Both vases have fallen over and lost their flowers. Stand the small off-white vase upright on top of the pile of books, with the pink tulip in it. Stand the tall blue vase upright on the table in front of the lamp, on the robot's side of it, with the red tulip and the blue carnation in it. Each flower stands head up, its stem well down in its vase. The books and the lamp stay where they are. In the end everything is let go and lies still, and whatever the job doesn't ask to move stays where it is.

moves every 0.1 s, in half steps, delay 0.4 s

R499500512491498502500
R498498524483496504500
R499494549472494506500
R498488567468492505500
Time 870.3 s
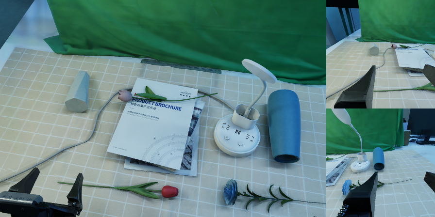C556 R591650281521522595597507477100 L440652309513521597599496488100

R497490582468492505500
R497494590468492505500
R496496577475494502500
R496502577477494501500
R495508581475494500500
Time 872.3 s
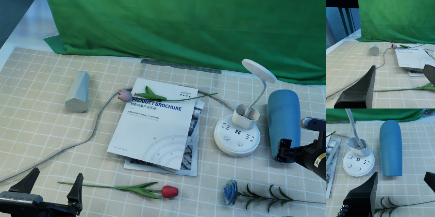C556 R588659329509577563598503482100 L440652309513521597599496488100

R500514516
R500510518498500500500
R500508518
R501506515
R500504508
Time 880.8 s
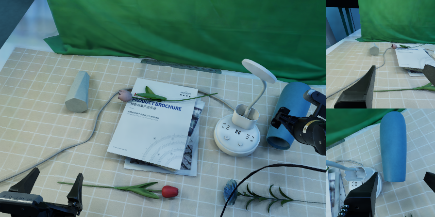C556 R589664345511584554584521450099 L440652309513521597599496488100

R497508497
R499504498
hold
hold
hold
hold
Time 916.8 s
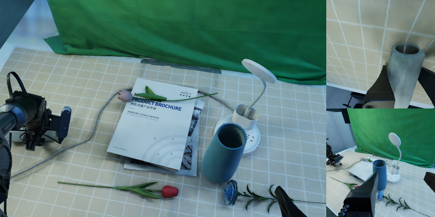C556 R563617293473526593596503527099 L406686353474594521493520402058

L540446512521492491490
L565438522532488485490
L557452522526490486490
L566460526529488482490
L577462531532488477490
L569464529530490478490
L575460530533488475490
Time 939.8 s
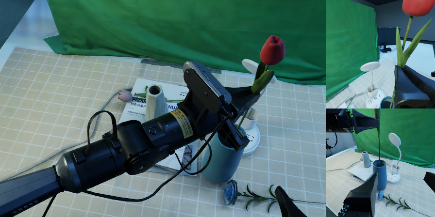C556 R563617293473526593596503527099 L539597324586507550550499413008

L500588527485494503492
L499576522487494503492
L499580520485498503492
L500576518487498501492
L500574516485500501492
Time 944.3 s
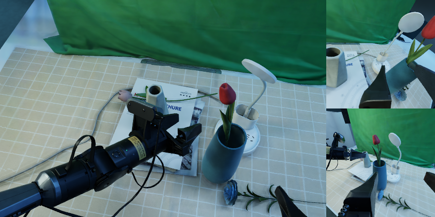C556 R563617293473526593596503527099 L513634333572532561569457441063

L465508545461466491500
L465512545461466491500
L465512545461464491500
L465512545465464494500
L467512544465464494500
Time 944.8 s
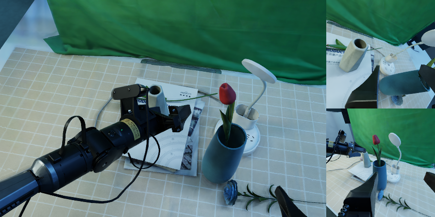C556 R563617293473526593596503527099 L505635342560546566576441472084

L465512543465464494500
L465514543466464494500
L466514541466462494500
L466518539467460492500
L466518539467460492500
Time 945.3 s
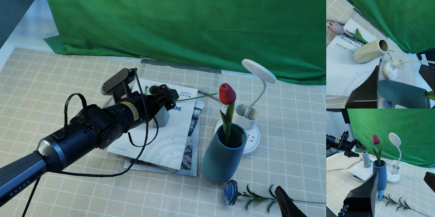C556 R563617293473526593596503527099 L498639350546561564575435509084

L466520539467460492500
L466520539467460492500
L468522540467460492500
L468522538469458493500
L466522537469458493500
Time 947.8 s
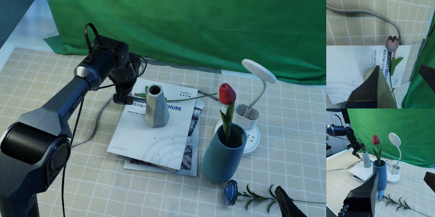C556 R563617293473526593596503527099 L477661377510596528515471594084

hold
hold
hold
L503524505500498500460
L506550510498498500460
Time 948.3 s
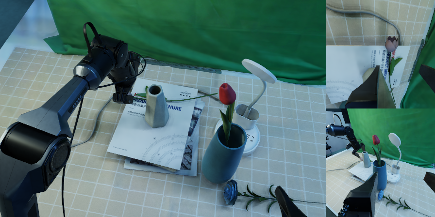C556 R563617293473526593596503527099 L477661377510595528514471595084

L504548507498498500460
L506554510498500500479
L507552514500500500492
L507550514
L506540510
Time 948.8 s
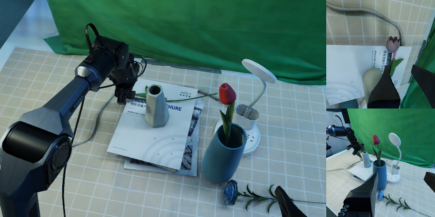C556 R563617293473526593596503527099 L477664377510596527513472595044

L504534507
L502530509
L503528507
L503528507
L503524505
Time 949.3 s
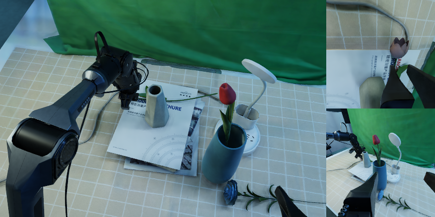C556 R563617293473526593596503527099 L478672379510596526513473595030

L503522505
L501522504
L501522504
L501518502500500500469
L500514502500500500469
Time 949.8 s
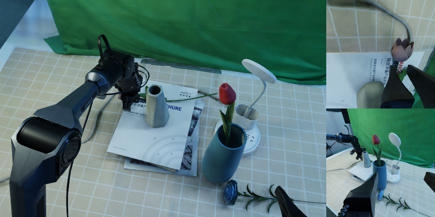C556 R563617293473526593596503527099 L479676380510596526512473595030

L500510502502500500484
L500510500502500500495
L500510500
L500508500
L500508500
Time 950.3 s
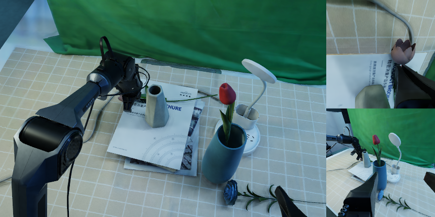C556 R563617293473526593596503527099 L479678381510596526512473595006

L500508500
L500506498
L500506498
L500504498
L500504498
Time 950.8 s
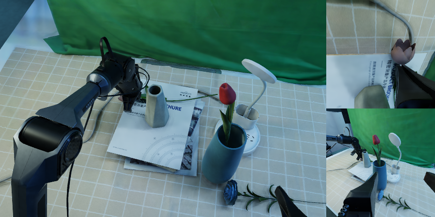C556 R563617293473526593596503527099 L479678381510596527512472595004

L500504498
L500504498
L500504498
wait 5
L500478502504504499496
L499454506509506498496
L493424513518512500496
L489394520531518501496
L488374526539524501496
L486366532547528503496
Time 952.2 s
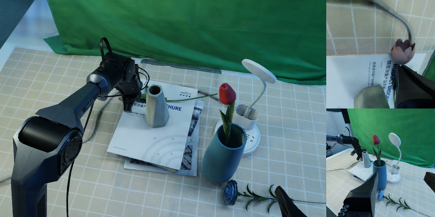C556 R563617293473526593596503527099 L479678381510596528512471595004

L489370530548530505496
L489374528548528507496
L495378521548528507496
L500378516547528509496
L506378510549530510496
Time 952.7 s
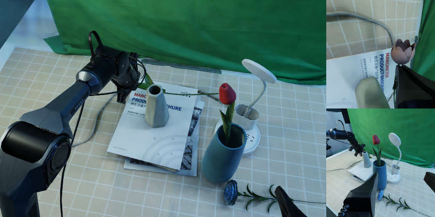C556 R563617293473526593596503527099 L478664384513590541526457586004

L514378503549530510496
L517380498549530510496
L520380494549530510496
L517382490549530512496
L516382485548530514496
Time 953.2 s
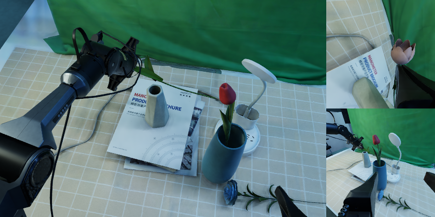C556 R563617293473526593596503527099 L478647386518578560545439565004

L513382480550528514496
L511384478550526514497
L508384475550524514497
L506384473552524516497
L505384468552522516497
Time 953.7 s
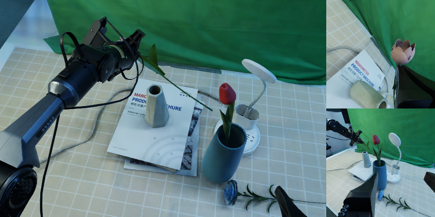C556 R563617293473526593596503527099 L482632384526562574562431536004

L506386466554522517497
L506386465554520517497
L505386462553518519497
L508386457552518516497
L509388455554516517497
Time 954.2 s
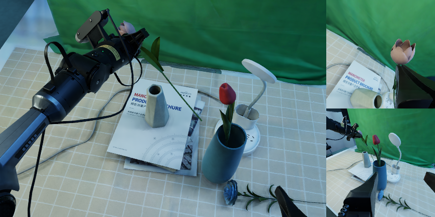C556 R563617293473526593596503527099 L484618379534544583575434505004

L509388453554516517497
L512388451554514515497
L510392449556512517497
L511394447556512517497
L509400447555508519497
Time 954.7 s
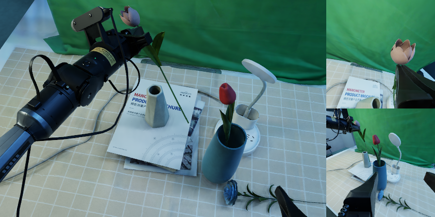C556 R563617293473526593596503527099 L487604373541525588582448476004

L509404447555506519497
L506410448553502519497
L502414449552500516497
L497420452551498518497
L497426452549498518497
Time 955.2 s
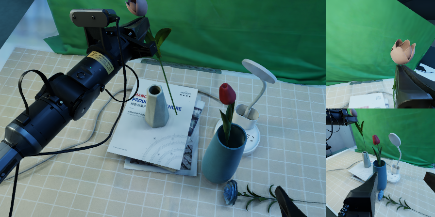C556 R563617293473526593596503527099 L491591365549505587584473454004

L496434456546498515497
L493442459540498514497
L489450471530498505497
L487460478520498501497
L486468482515498497497
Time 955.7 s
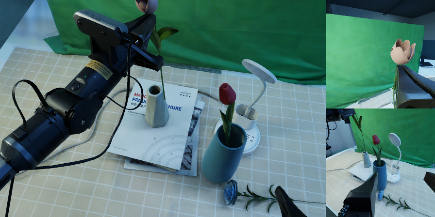C556 R563617293473526593596503527099 L494583358553488584585503447004

L486474482511498496497
L486476482511498496497
L485474484512498495497
L485468486510498492497
L485462486510500492497
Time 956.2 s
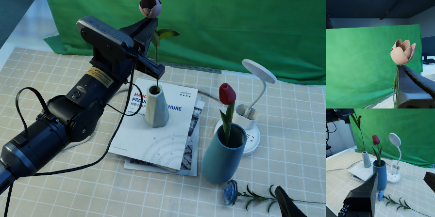C556 R563617293473526593596503527099 L495582355554483582584515448004

L485460486510500492497
L485460486510498492497
L484460488508498492497
L484458488508498492497
L486464490508498494497
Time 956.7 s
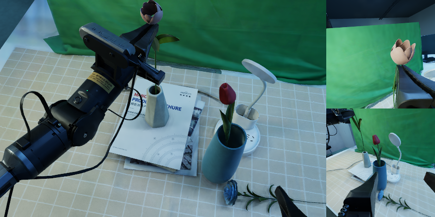C556 R563617293473526593596503527099 L495585355555483582584517448004

L491472496505498495497
L494482499
L498490500
hold
hold
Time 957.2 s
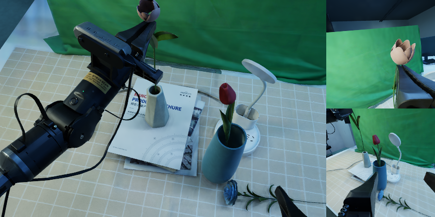C556 R563617293473526593596503527099 L494582353554481582584517448004

hold
hold
hold
L500512500
L498522501
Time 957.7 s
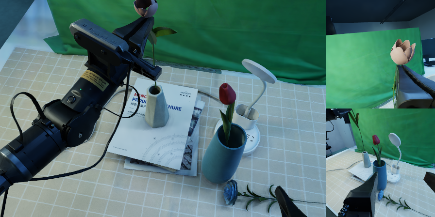C556 R563617293473526593596503527099 L493580353553478582585516450003

L499534504
L503544507
L503552505
L503562505
L505580503
L505594503495500503497
L507600504495502503497
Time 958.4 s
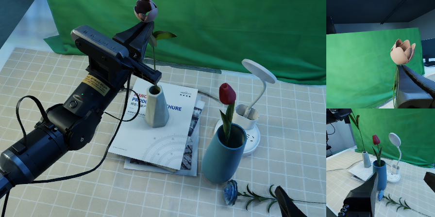C556 R563617293473526593596503527099 L493582353553477582585516450003

L508600502
L506570501
L503564503
L501562504
L501564504
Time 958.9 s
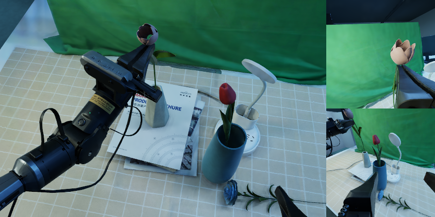C556 R563617293473526593596503527099 L493596352553477582585516450003

L501562504
L501552504
L501546504
L500542502
L500534502
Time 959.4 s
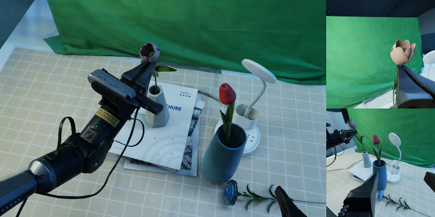C556 R563617293473526593596503527099 L494606352553477582585516449003

L500534502
L501534502
L501538502
L501536502
L500530502495500503527
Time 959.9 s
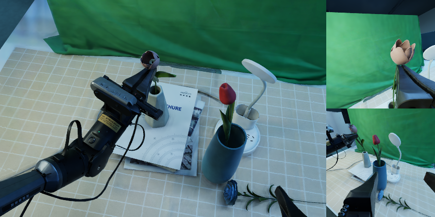C556 R563617293473526593596503527099 L494611353553477582585516450003

L500526502495500503527
L500522502495500503518
L500522502
L500522502
L500522502
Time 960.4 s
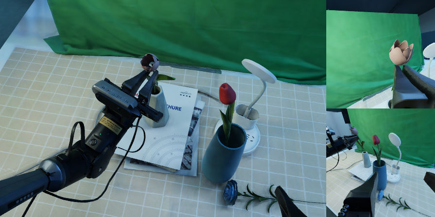C556 R563617293473526593596503527099 L494614353553477582585516450011

L500518502
L500512500
L500506500
hold
hold
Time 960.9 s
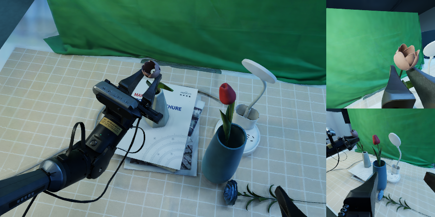C556 R563617293473526593596503527099 L494615353553478582585516450028

hold
hold
R498512501497498493500 L485504476
R495522503494496484500 L468508451
R496522501494496484500 L470504454
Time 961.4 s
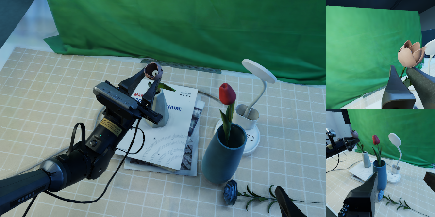C556 R563617293473526593596503527099 L494616353553479582585516449028

R495534503490492475500 L465498447
R493544504485490470500 L461496437
R492544506485490470500 L465496440
R490548506483486467500 L474496438494506501500
R491554504482484463500 L480496436485510503500
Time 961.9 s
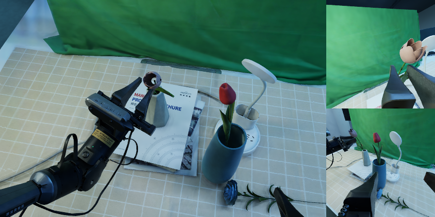C556 R562618293473527592596500528099 L490619348553481582585516449028

R491560504479480458500 L485502424471514508500
R495562505478480456500 L489510415462518512500
R497544503485486470500 L493514441471514510500
R500542502484486472486 L494516439467514511500
R501548504481484467486 L492508428465516510500
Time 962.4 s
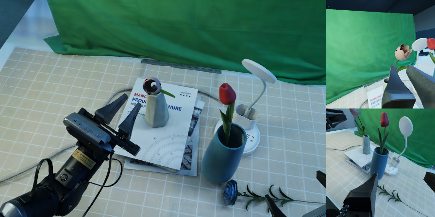C556 R560627294473542586591481538099 L483618335555483581583514446028

R500540502484488474492 L495500443473514508500
R501542502484486472500 L490500440470514507500
R503546503483484469500 L484496430466514506500
R504538501486486474500 L487498443472512506500
R506542501482482471500 L486498447476512505500
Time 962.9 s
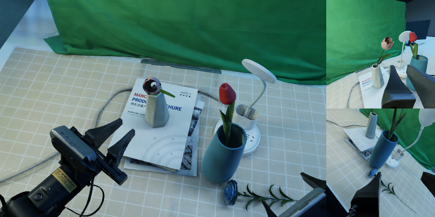C556 R560636295475557578579465550086 L481620320564504577576507436028

R508546502481480469500 L488496448476512505500
R509556504478476462500 L491494459483510504500
R510560502476476461500 L496494474491506502500
R514560503474474461500 L499492487
R518560502474472461500 L500490492
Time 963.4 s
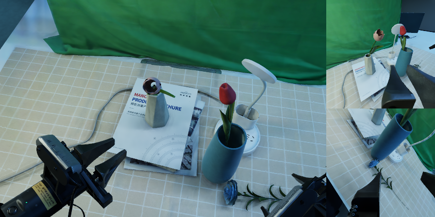C556 R560643296479568570566457561085 L478620309569521569571498430028

R520558503474470461500 L499490494
R524558504476470461500 L499490494
R524556504475472465500 L499492496
R524552504478476470500 L499494498
R520544503481480475500
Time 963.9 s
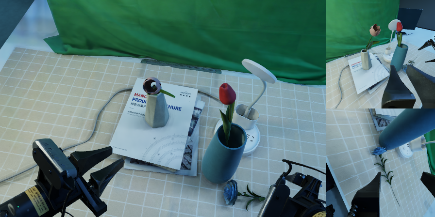C556 R562654297487582556543454578085 L478620306571526566569494428028

R516538502486486482500
R512530501489492487500
R510526502490496491500
R507524504494496492500
R507522504494496492500
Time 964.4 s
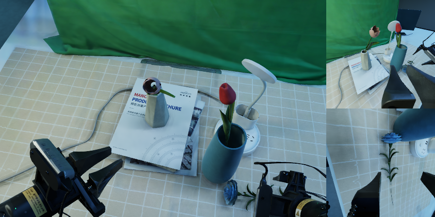C556 R565664299496591542519459589085 L477619305571525566569495428028

R507522506495496495500
R505520503495496495500
R503514503497496495500
R504510501
R504508499
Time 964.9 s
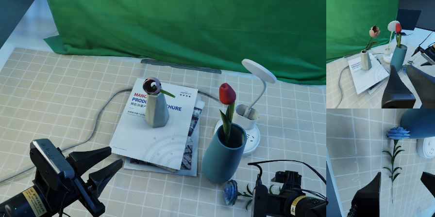C556 R566668299499593537515463592085 L477619305571525566569495428028

R502508499
R502508499
R502506499
R500504498
R500504498
R500502498
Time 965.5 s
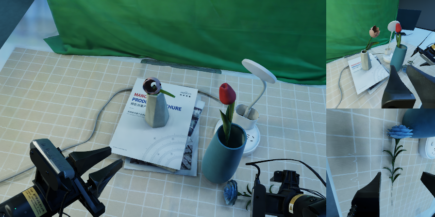C556 R566670300500593536513464592085 L477619305571525566569495428028

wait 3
R501526506496500501460
R503550515494500501460
R503544515496500501460
R502540517500502502479
R500538516500502502492
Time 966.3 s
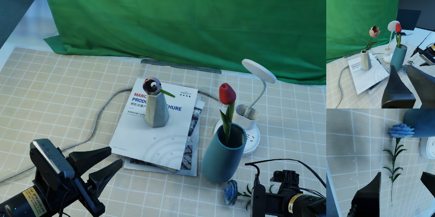C556 R567671300500593536512465593078 L477619305571525566569495428028

R500540516
R501530515
R503524513
R504520511
R504518509
